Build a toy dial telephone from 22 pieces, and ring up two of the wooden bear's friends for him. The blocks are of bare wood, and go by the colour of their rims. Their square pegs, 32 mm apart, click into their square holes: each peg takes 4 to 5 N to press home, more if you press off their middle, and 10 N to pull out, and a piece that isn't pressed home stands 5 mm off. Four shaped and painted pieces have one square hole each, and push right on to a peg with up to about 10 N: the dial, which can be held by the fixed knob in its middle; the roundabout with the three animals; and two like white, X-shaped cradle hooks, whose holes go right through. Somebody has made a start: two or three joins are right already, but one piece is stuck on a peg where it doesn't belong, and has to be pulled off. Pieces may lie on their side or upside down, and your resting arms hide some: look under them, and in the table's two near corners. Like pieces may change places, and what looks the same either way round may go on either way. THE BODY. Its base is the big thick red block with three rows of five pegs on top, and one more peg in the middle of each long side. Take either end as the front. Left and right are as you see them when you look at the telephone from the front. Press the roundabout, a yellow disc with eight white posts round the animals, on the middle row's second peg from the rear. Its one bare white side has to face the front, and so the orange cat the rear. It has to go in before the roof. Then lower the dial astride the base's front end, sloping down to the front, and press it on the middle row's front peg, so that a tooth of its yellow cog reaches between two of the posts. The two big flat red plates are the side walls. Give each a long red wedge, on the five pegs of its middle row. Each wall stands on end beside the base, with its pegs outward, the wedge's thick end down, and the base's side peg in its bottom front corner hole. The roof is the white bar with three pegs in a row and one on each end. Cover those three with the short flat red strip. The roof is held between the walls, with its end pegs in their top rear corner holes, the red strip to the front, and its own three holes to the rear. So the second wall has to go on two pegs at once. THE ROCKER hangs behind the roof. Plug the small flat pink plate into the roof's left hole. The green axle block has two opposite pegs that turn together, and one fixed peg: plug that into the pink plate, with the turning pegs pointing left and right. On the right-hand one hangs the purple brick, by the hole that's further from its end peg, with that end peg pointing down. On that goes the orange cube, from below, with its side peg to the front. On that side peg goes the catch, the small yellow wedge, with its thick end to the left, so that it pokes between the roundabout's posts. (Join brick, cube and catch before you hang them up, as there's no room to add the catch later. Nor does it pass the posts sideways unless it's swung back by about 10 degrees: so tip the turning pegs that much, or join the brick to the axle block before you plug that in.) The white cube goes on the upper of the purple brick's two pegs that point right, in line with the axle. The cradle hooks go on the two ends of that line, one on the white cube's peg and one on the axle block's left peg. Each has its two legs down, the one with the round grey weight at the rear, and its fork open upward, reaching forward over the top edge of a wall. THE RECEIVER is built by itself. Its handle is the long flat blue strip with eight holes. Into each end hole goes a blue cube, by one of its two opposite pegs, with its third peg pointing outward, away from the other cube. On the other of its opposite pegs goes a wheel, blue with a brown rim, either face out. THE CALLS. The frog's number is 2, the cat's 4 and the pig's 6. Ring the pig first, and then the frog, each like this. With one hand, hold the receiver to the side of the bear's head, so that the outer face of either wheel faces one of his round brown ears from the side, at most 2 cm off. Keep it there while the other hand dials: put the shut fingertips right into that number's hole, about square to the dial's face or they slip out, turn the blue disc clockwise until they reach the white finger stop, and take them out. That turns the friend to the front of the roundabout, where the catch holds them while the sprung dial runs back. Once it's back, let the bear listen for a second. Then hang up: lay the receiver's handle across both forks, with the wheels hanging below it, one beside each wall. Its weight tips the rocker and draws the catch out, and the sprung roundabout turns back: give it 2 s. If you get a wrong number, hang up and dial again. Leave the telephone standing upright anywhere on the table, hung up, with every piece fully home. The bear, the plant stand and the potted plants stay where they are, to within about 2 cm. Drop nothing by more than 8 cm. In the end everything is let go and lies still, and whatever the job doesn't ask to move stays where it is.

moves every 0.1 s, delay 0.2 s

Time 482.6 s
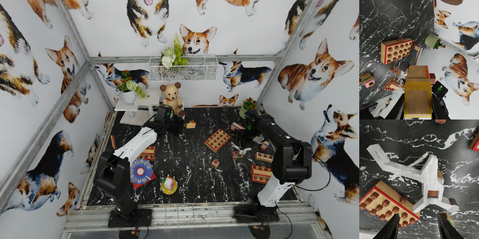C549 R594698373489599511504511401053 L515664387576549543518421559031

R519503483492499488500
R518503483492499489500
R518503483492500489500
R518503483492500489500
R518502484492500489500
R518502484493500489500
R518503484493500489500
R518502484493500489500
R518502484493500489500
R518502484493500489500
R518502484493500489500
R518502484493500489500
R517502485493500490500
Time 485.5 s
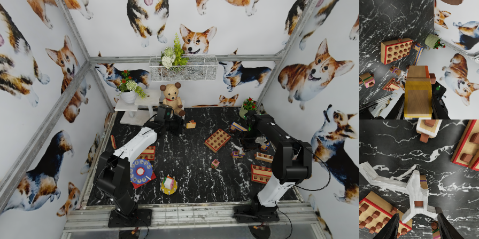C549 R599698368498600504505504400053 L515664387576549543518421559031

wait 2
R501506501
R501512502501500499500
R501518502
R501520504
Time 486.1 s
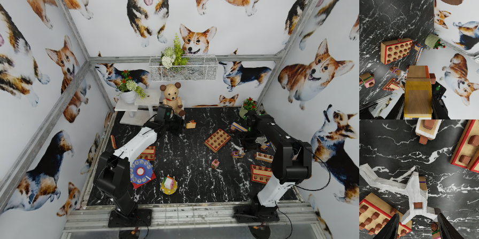C549 R599699368499600503505503400053 L515664387576549543518421559031

R501515506
R501512508
R501510508
R501510507
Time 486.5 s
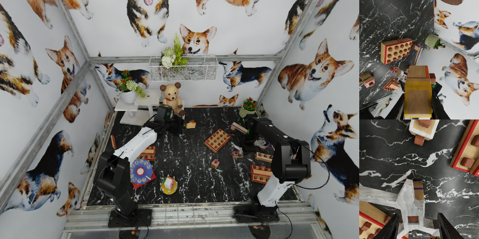C549 R599704367500600502505502400053 L515664387576549543518421559031

R500511505
R501511505
R501509504501500500500
R501507504
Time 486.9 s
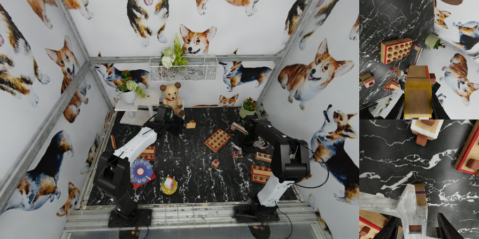C549 R599706367500600503505503400053 L515664387576549543518421559031

R500504503
R501503503
R500502503
R500502503
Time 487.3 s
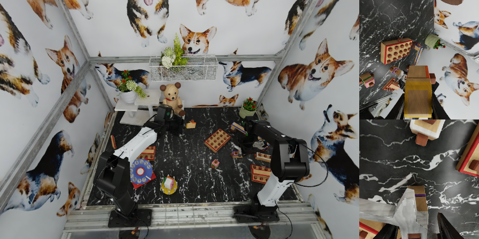C549 R599708367500600502505502400053 L515664387576549543518421559031

R500502503
R500502503
R500502503
R500502503
R500501503
R500501502
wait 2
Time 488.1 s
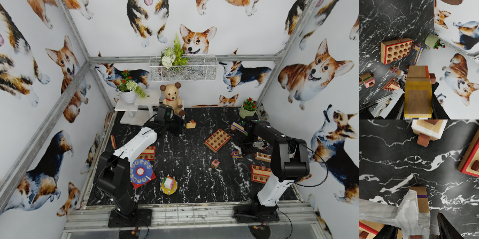C549 R599709368500600503505503400053 L515664387576549543518421559031

R500501500499500500460
R500501500499500500460
R500500500499500500467
R499500499499500501470
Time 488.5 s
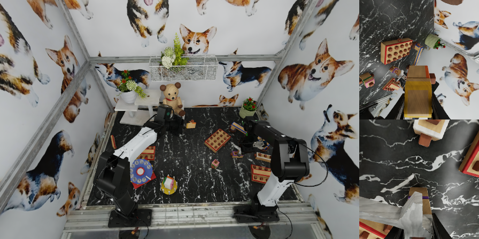C549 R599709368500600504505504400034 L515664387576549543518421559031

R499501499499500501470
R499500499499500501470
R499501499
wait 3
L503502497503503501490
L506503493505506502490
L512506486510512504490
L517510480514516505490
